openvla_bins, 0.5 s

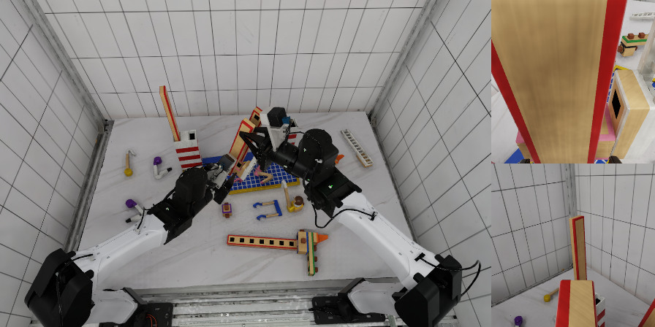R 1 -73 693, -81 -48 33, 58 -64 50, 15. L -54 23 846, 49 -47 74, 77 63 -11, 45. Camera 933, 0 -55 -83

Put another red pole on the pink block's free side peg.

128 128 128 128 128 128 0 129 128 128 128 128 128 121
